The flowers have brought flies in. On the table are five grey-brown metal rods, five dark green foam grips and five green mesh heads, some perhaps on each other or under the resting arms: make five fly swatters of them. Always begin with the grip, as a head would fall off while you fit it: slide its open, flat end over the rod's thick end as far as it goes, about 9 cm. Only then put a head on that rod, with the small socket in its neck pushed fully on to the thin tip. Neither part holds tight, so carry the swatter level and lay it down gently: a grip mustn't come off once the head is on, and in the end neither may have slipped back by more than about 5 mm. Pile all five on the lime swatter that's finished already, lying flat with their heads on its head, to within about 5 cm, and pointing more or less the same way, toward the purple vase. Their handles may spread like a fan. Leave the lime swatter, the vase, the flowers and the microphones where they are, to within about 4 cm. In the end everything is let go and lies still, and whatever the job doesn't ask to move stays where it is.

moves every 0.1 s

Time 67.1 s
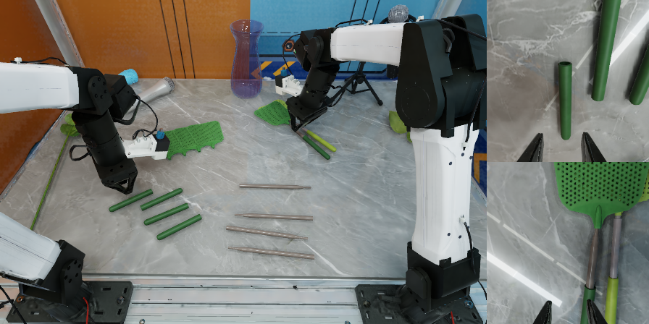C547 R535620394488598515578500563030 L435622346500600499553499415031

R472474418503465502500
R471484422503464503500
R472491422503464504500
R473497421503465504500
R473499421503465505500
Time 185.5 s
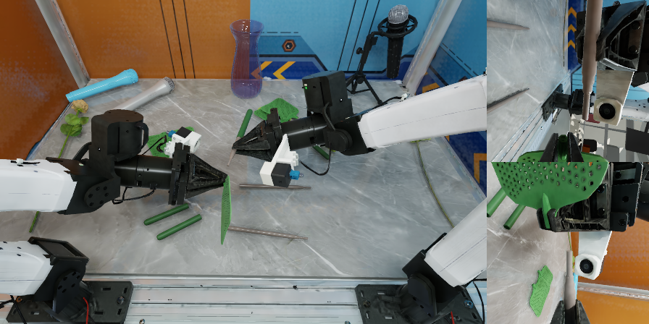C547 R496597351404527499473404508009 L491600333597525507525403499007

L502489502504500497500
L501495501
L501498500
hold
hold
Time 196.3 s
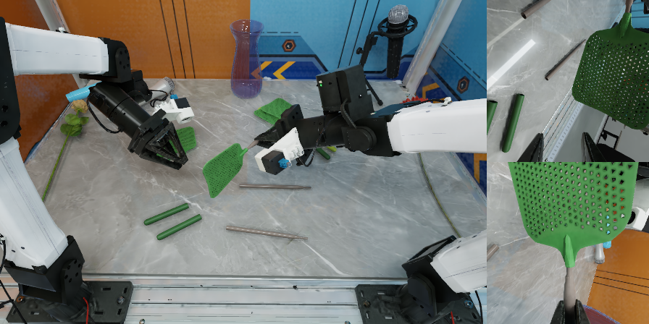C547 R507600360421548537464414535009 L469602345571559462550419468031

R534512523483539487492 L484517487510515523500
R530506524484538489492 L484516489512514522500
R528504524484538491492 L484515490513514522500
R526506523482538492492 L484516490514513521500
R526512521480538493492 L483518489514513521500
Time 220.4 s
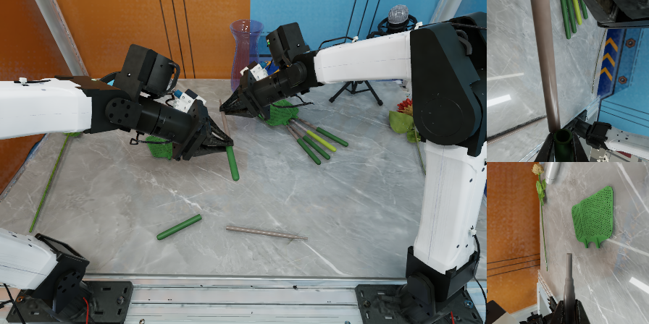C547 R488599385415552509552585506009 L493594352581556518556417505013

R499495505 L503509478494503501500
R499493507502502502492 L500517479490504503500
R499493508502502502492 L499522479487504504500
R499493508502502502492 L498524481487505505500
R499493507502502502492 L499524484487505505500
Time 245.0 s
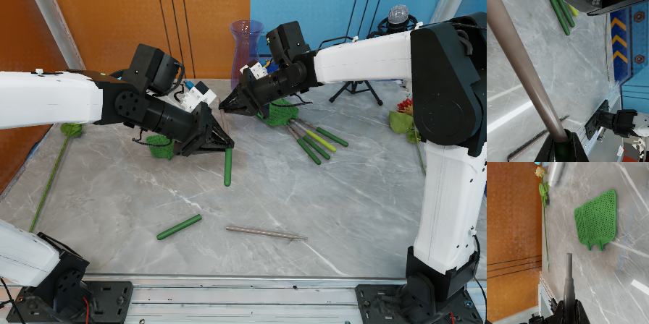C547 R487597386414550511551586506009 L493598353580559511560422480013

R500499502 L504495502487491498500
R500499502 L503496503486490497500
L502497505486490497500
L501498506488492498500
L500499507490493498500
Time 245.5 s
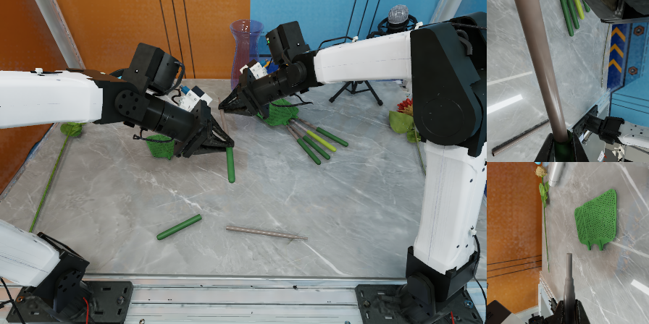C547 R487597386414550511551586506009 L493597353580559512560420497013

L500499507493495499500
L501499507494497499500
L501499506496498499500
L501499506496498499500
L502500506497499499500
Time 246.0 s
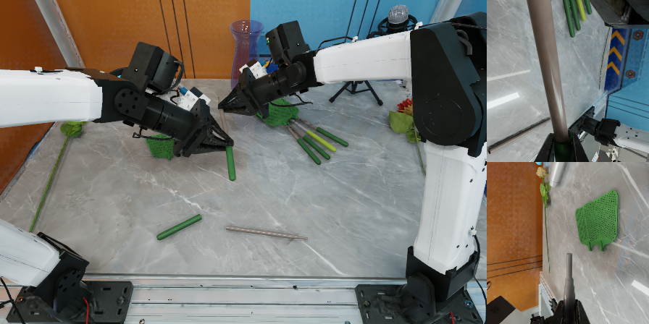C547 R487597386414550511551586507009 L493597354580559512559419501013

L502500506497499499500
L502500504
L502500501
L502499499
L502499499
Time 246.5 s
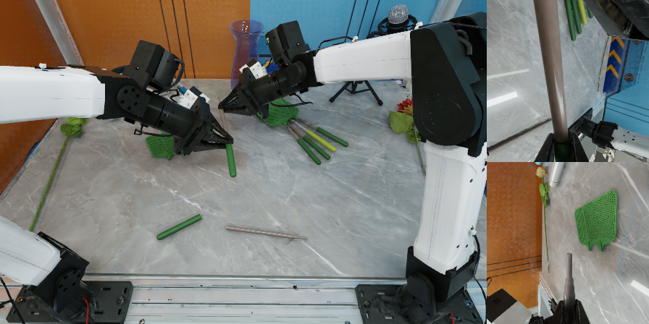C547 R487597386414550511551586507009 L493597355580559512559419504013

L502499499
L502499499
L502499498
L502499498
L502499498
L502499498
L501499499
L500500501503500500509
L499500504505499501500
L498500508504499501500
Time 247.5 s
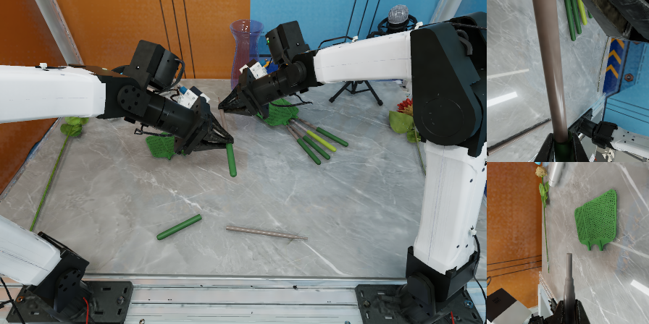C547 R487597386414550511551586507009 L493597355580559512559419504013

L498501510503499500500
L497500514502499500500
L497501517500499500500
L496500520
L495501520
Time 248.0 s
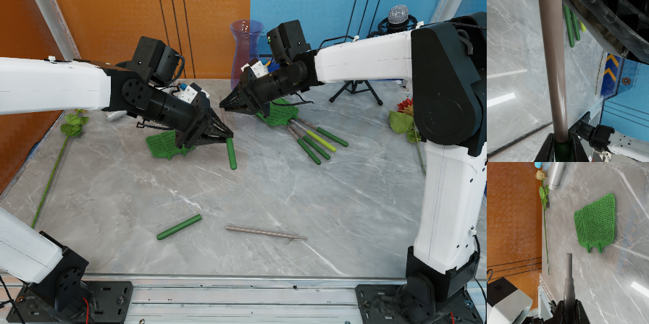C547 R488597387415550512551586506009 L493597360580558512558419506013

R499500498 L494501521501500501500
R499501497 L494501522
R499501496 L494501524501500501500
R499501496 L494501524
R499501496 L493502524
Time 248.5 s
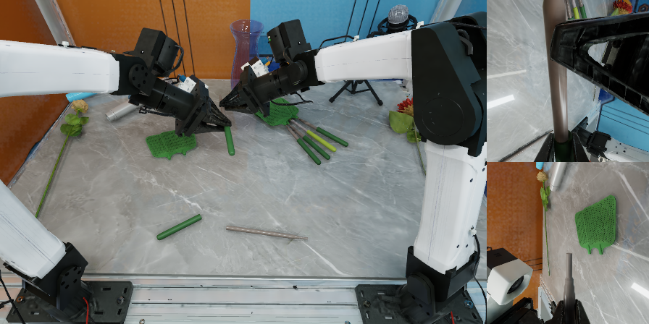C547 R488597387414550513551586507009 L491597369581558512558419507013

R499502496 L493502523501500501500
R500502497 L493502522
R500502497 L494502522
R500502498 L495503515
R500502498 L496502509
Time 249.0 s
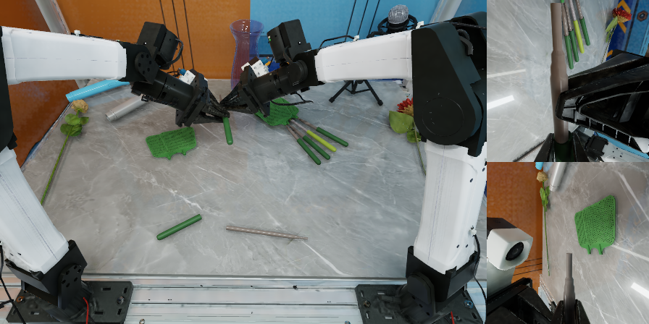C547 R488597387414550513551586506009 L491597376581558510557419508013

R499501497 L496502508501499502500
R499501496 L496501508500497501500
R499501496 L496501508501497501500
R499501497 L496501508501497501500
R499501497 L496501508501497501500
R499501497 L496501508501497501500
R500501497 L496501508501497501500
R500501497 L496501508501497501500
R500501497 L496501508501497501500
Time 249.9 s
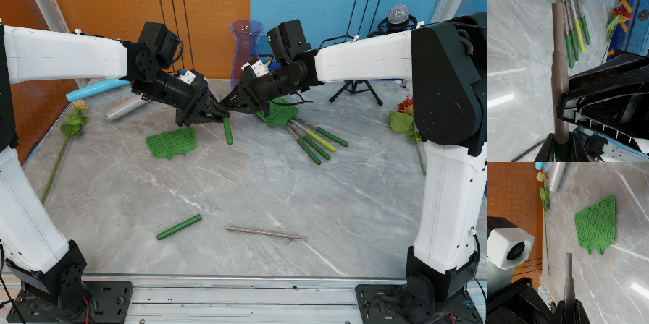C547 R488597387414550513551586506009 L491597376581558509558419509013

R499501497 L496501508502497501500
R500501497 L496501507502498501500
R500501497 L497500507502498501500
R500501497 L497500507502498501500
R500501497 L497500507502498501500
R500501497 L497500506502498501500
R500502497 L497500506502498501500
R500502497 L497500506502498501500
R500501497 L497500506502498501500
R500502497 L497500506503498501500
R500502497 L497500506503499501500
R500502497 L497501506503499501500
R500502497 L498500506503499501500
R500502497 L498501505
R500501497 L498500505
R500501497 L498501505
R500501497 L497500508
R500501497 L497500510
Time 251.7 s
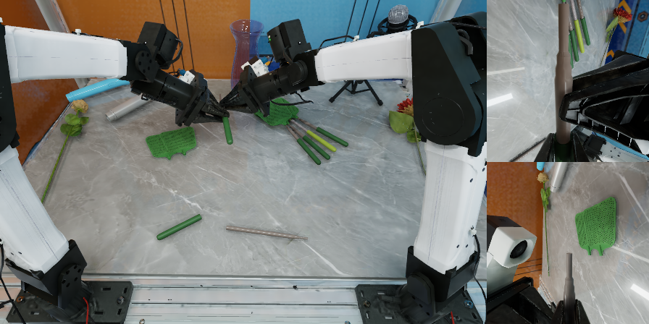C547 R488597388414550513551586507009 L490597376581558509557419510013

R500501497 L497500510
R500501496 L497501509502499501500
R499501495 L497500507502498501500
R499501494 L496500507502498502500
R499501494 L496500507502498502500
R499501494 L496500507503498502500
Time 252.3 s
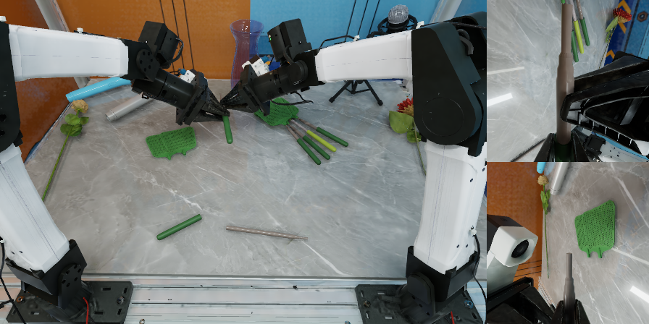C547 R488596389415550515551586508009 L490597377581558509557418511013

R499501494 L497500507503498502500
R499501494 L497500507503498502500
R499501494 L497500507503498502500
R499501494 L497501507503498502500
R499501494 L497500507503498502500
R499501494497498500492 L496500507503498502500
R499501494497498500492 L496501507503498502500
R499501494 L497500506503498502517
R499501494497498500492 L497500507503498502517
L499501501501500501510
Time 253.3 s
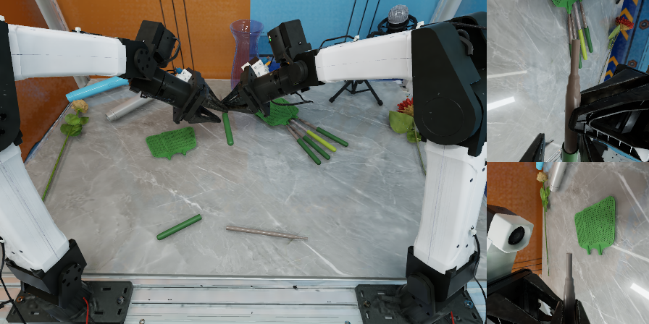C547 R488597388414550513551586507009 L488598379579560512559420512029

R499500498 L504498499
R498500498 L505498498
R498500498 L505497498
R498500498 L500494497
R498500498 L495490496
R498500498 L487484494501502499500
R498499499 L482477492502503498500
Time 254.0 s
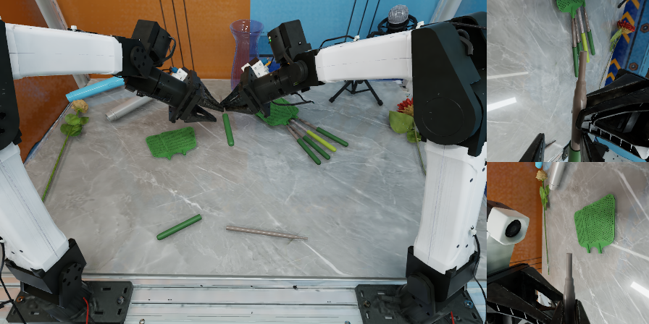C547 R488598386414551510551586505009 L484597381578560515559420512029

L481474489502503498500
R500496507503502501492 L485475477499506498500
R508495516506505501492 L497493467500514503500
R511495516507505502492 L503508465502519508500
R513495508506502503492 L505521468508526514500
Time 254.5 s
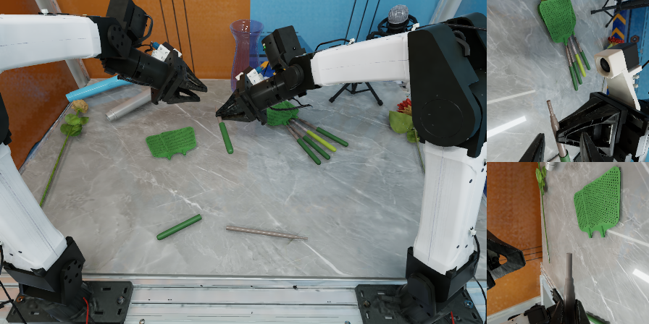C547 R486600381414551504551586503009 L476590387576560525563422497029

R514492500505500504492 L504530471512529519500
R514486496506498506492 L504536472513533522500
R514480494507497508492 L503540471513535523500
R514474493509496509492 L503539469512538524500
R513472493510496509492 L502537469512540524500
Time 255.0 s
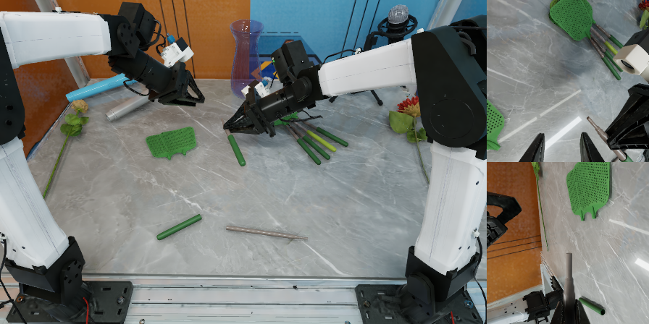C547 R490604375413549497549587502009 L474597390565572525574446461029

R513474493509496509492 L501535468511542524500
R513477492508496509492 L501535467509543524500
R513479492508496509492 L500535465507544523500
R513479491507496508492 L499535463505544523500
R513479491508496508492 L498534462503545523500
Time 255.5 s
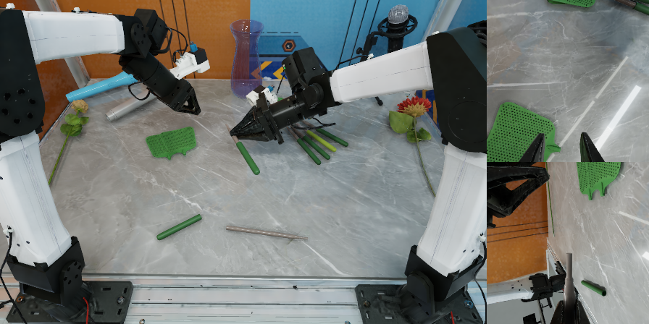C547 R494602368410541489541591504009 L469606393548585522559488420029

R513478490507496508492 L498533461501546522500
R514481488506495508492 L499531461499547522500
R515482488506495508492 L498530460498548522500
R515484487505495507492 L497529459496549521500
R515485486504496507492 L496529458494549521500
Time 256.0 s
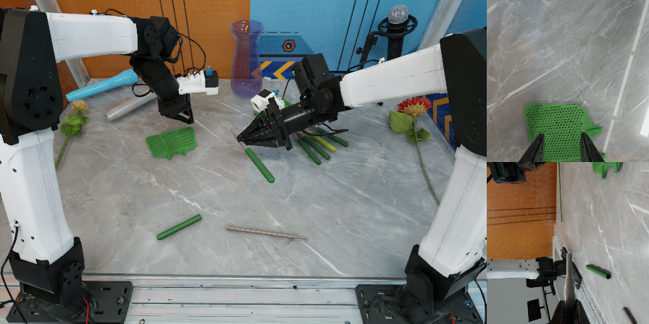C547 R498600361408534482533594507009 L465613395531593519515515402029

R515485486504495507492 L495528457492549520500
R515486485504495507492 L496527456490550520500
R515486485504495506492 L495525455488550520500
R515487484503495506492 L495524455486550520500
R515487484503496506492 L495522454484548518500
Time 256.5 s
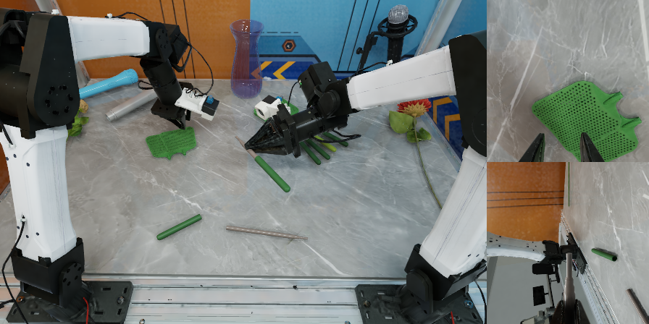C547 R502599354408528474527596508009 L460618396513598516462520410029

R514488485503496506492 L495521453483545517500
R513489488503497505492 L497519452481539514500
R511489491503498504492 L499517452481533511500
R508490495503499503492 L503514453480524507500
R506490499504500502492 L505512453480516505500
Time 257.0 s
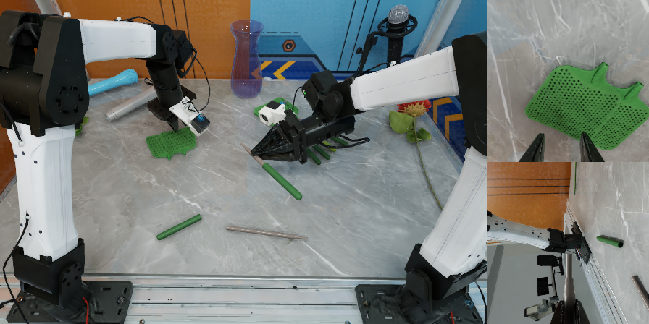C547 R505599349408524469522597508009 L457621396502599514432512428029

R505490501504501502492 L507511453480511503500
R505491503504502501492 L508511453480509502500
R504491504504502501492 L508511452480507501500
R504491504504502501492 L508511453480507501500
R504492503503502501492 L507511455481505500500
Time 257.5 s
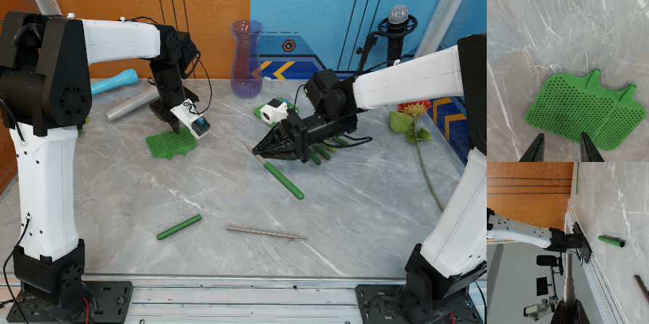C547 R506597349407523470521597509009 L459621393501599511427508432029

R502495502 L502510460483503500500
R501499501 L497508467485501501500
L494505474488500502500
L495502482492500502500
L495501488495500502500
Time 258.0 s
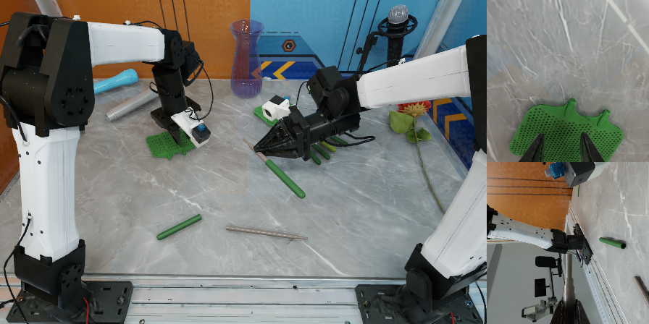C547 R506596350407523471521597511009 L460624385501600499425500433029

L497500493497500501500
L498499497
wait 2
L500499502
L500499502
L500499502
L500499502
L500499502
L500499502
L500499502
L500499502
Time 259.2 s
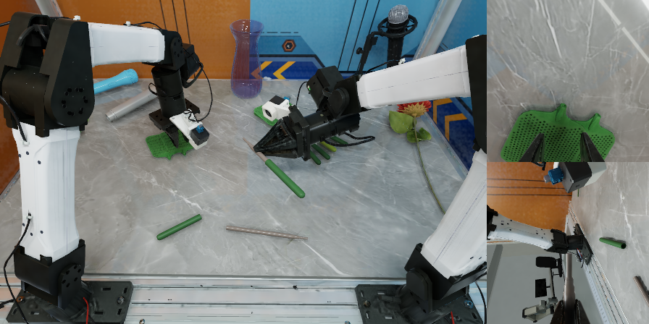C547 R506596350407523471521597510009 L459624384500600496425498434029

L504502505501501500540
L508505508501502500540
L512508511501503500523
L514511515501504500500
L515514514502505500500
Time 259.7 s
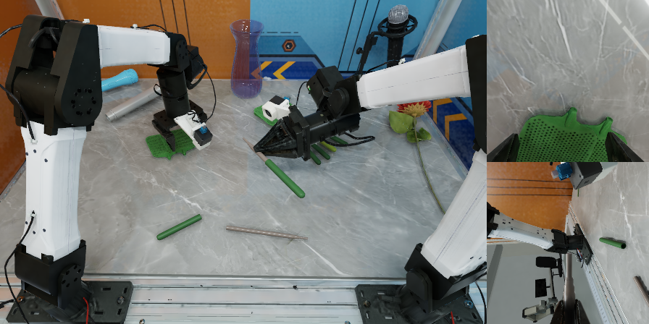C547 R506596350407523471521597510009 L461626386500600496424498435070

L513516513502504500500
L508516510502503500500
L505515509
L503512507
L502511504
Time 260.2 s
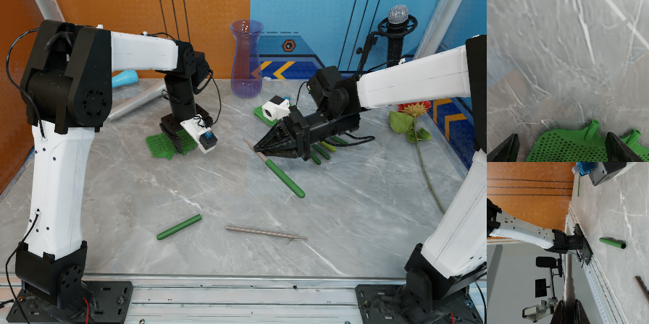C547 R506596350407523471521597510009 L464631388501600498422500438070

L501512502
L501512500
L500510500
L500509499
L500508499
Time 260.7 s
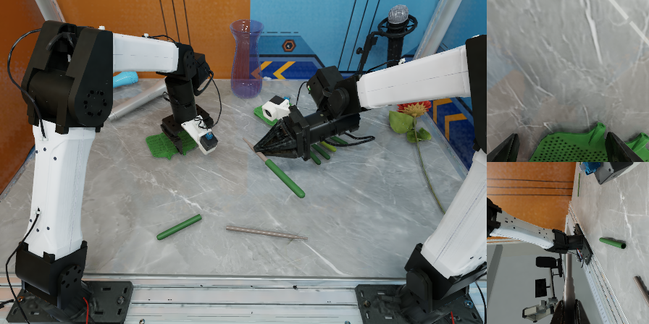C547 R506596350407523471521597510009 L464632389501600499422500438070

L500508498
L500507498
L500506498
L500504499
hold
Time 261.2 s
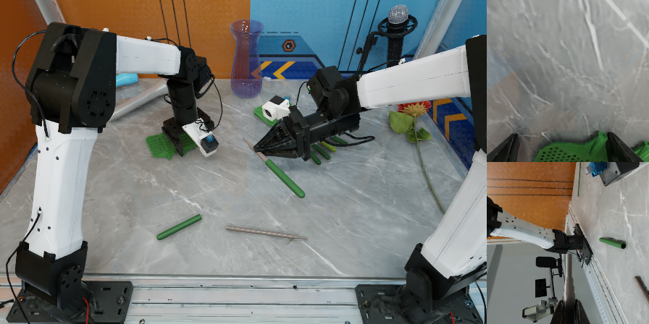C547 R506596350407523471521597510009 L464634389501600498421499438070

hold
hold
L499500500500500501495
L499500500500500501495
L499500500500500501492
L500500500500500500492
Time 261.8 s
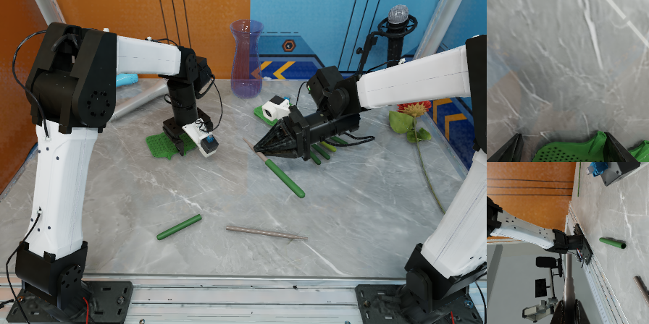C547 R506596350407523471521597510009 L464634389500600498421499438062

L500499500500500500492
L500499500500500500492
L500499500500500500492
L500499500500500500492
L500499500500500500492
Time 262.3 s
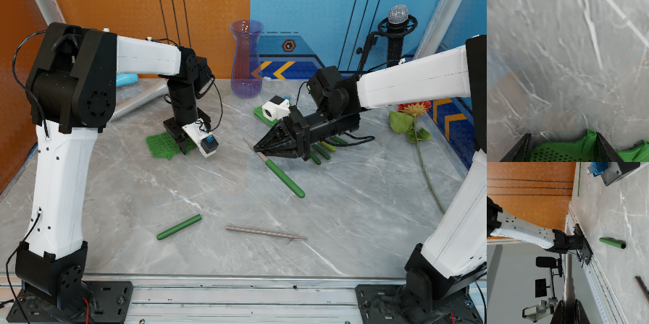C547 R506596350407523471521597510009 L464634389500600498421499438048

L500499500500500500492
L500499500500500500492
L500500500500500500492
L500500500500500500492
L500500500500500500492
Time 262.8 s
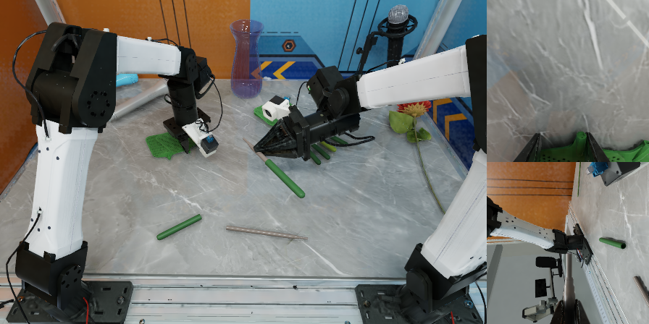C547 R506596350407523471521597510009 L464634389500600498421499438033

L500500500500500500492
L500499500500500500492
L500499500500500500492
L500500500500500500492
L500500500500500500492
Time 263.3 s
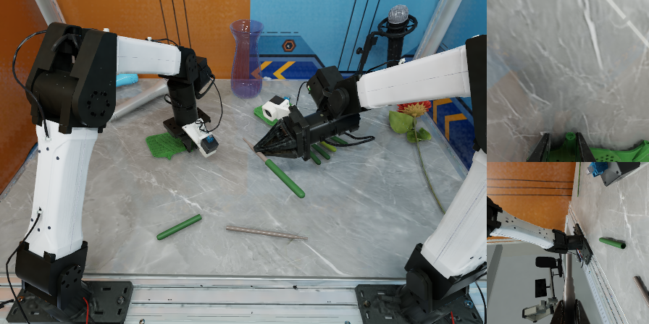C547 R506596350407523471521597510009 L464634389500600498421499438020

L500500500500500500492
L500500500500500500492
L500500500500500500494
L500500500500500500495
L500499500500500500495
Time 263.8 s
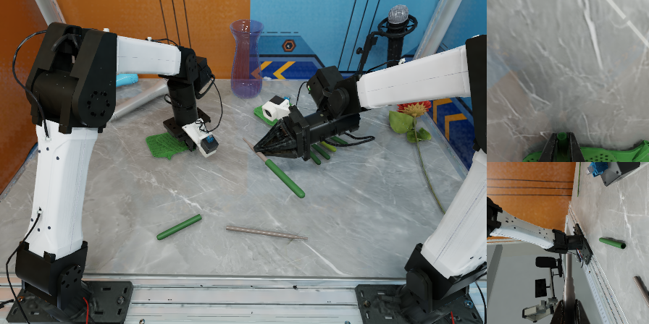C547 R506596350407523471521597510009 L464634389500600498421499438008

L500500500500500500495
L500500500500500500495
L500500500500500500495
L500500500500500500495
L500499500500500500506
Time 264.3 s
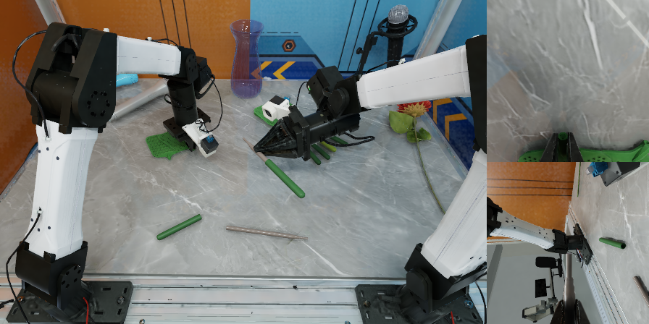C547 R506596350407523471521597510009 L464634389500600498421499438007

hold
hold
hold
L501487501
L502474501500499499500
L515463506506498488500
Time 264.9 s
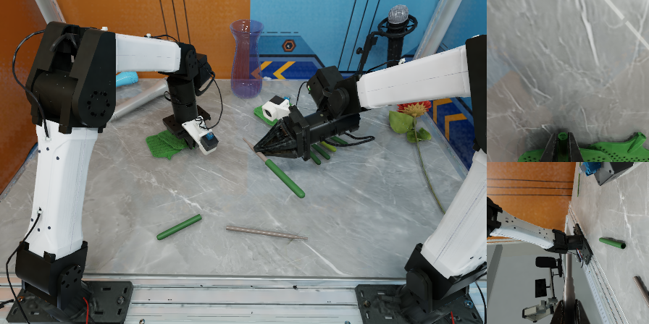C547 R506596350407523471521597510009 L464631389500600498421498438007

L527458508511497478500
L538461507515498467500
L546462511519498460500
L550462512522501456500
L550461514523502454500
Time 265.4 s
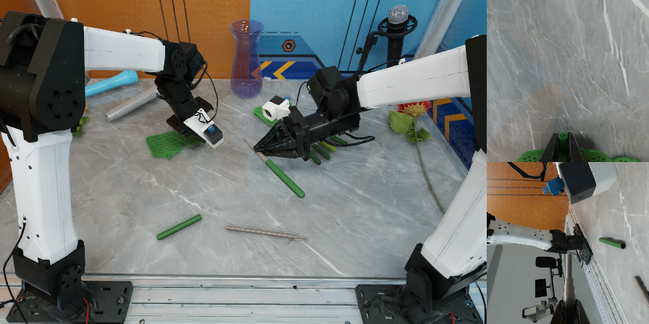C547 R506596350407523471521597510009 L475624386532594509427531439007

L547453510524505454500
L545443506526508453500
L540434497528511453500
L535429488529514454500
L529428478529517457500
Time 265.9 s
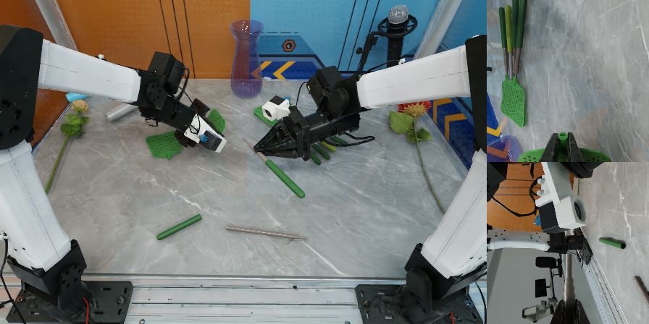C547 R506596350407523471521597510009 L486617381569570520445568452007

L524428471529519459500
L524437471525517467500
L525446473521514473500
L524456479517510481500
L522465480513507487500
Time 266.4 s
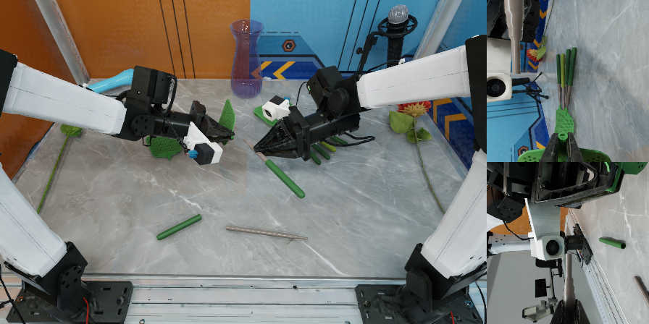C547 R506596350407523471521597510009 L493605370590539519466590474007

L516470484510504490500
L512473486508502492500
L507477492507501494500
L504480497506500495500
L501482501506499495500
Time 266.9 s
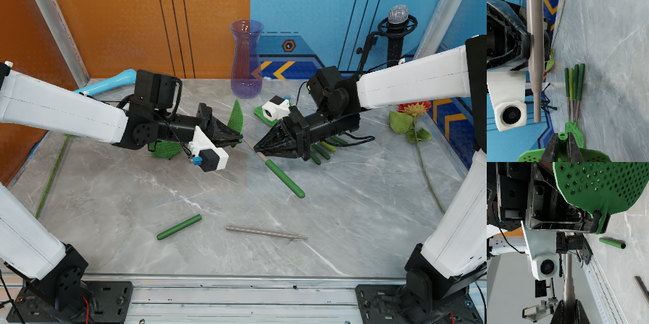C547 R506596350407523471521597510009 L498602364592535515469593479007

L500482502506499495500
L500483502506499495500
L500483502506499496500
L500485502505499496500
L500489502504499497500
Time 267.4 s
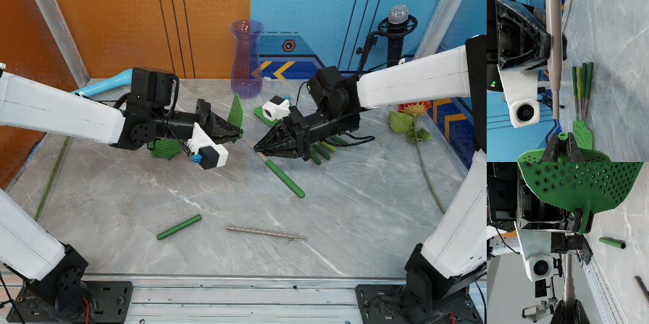C547 R506596350407523471521597510009 L498599364593532517471594482007

L500495501
hold
hold
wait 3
L500500496
L501500493500498500500
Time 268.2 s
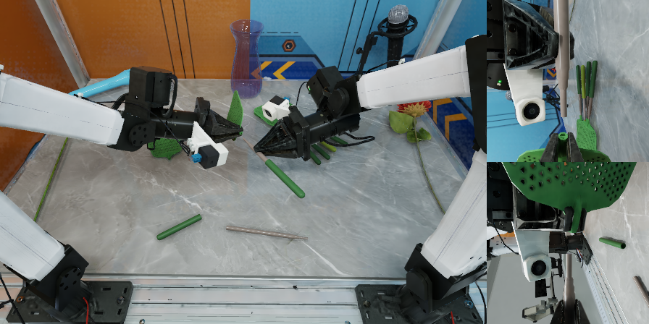C547 R506596350407523471521597510009 L498597364594530518473595484007

L502500492
L504499493
L504498497
L503498498
L503498498
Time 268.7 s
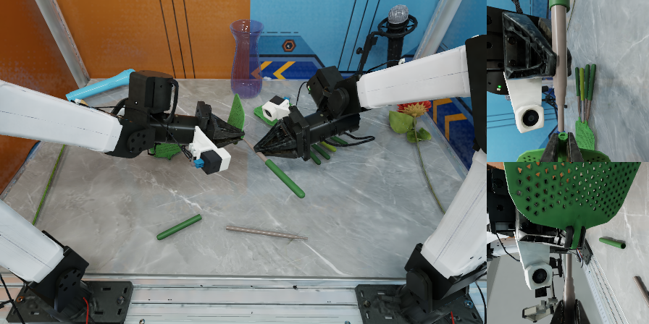C547 R506596350407523471521597510009 L499597361593530520473595483007

L503499497
L503499496
L503499496
L502499498
L502498499
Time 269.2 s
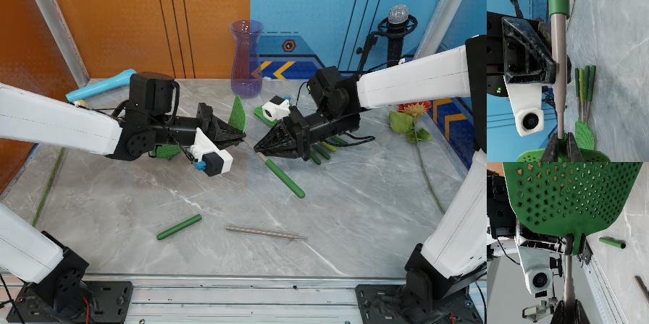C547 R506596350407523471521597510009 L500597360593530520473595483007

L502498499
L501499499
L501499499
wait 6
L500500498
L499499498
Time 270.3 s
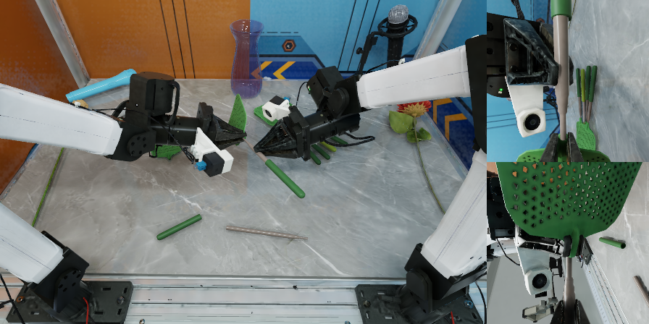C547 R506596350407523471521597510009 L500597360593530521474595483007

L498499497
L498499497
L498500497
L497500497
L498500497
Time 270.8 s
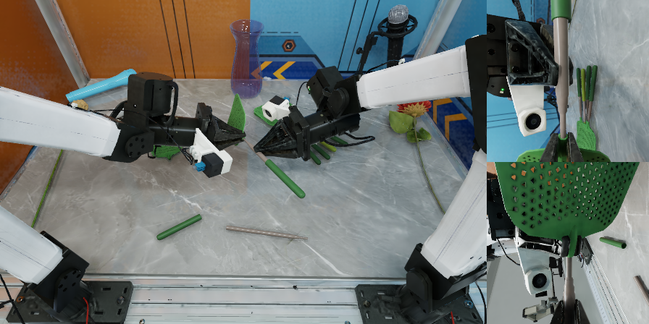C547 R506596349407523471521597510009 L499597360593529521474595484007

L498500498
L499501498501493502500
L499501498502485503500
L499501498504478504500
R501501502 L500502500505475505500
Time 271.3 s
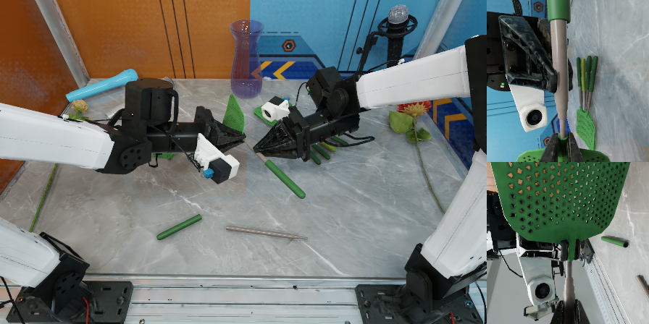C547 R506596349407522470520597510009 L499597358588531535473595484007

R501501503 L500502502503481503500
R500501503 L499502504501488502500
R500500503 L498501505500494501500
R500499502 L497500506500496500500
L497500504
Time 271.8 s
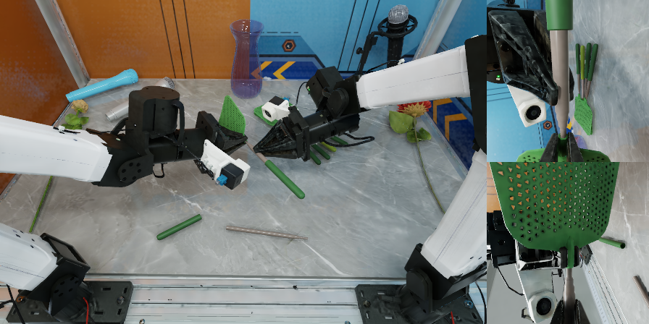C547 R506596349407523471521597511009 L500597358583532545473595483007

L497500504
L498501503
L499501502
L499501502
hold
L502501499501497501500
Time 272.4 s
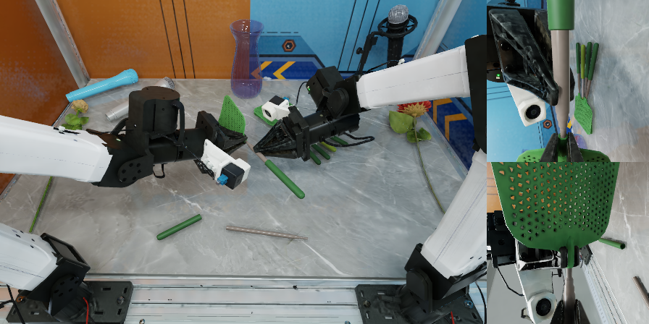C547 R506596350407523471521597511009 L500597358583532546473595483007

L504501497502495501500
L505502495501495501500
L504501494500497501500
L503501495
R499498500 L503501495
